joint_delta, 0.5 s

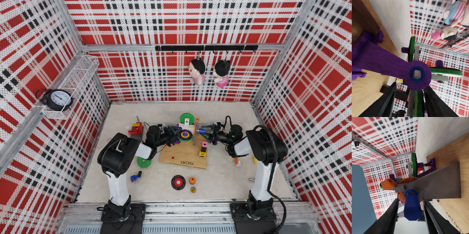R joints 8 116 40 71 -57 99, 393 -103 128, 41 91 -6, -24 5 -97, 49. L joints -24 109 41 54 32 -93, 389 34 125, 54 -82 -21, 27 -6 96, 55. Camera -126 56 880, 64 0 -77, -1 -100 0

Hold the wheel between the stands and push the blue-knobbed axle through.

R500500500500500500501 L613359483315692613500
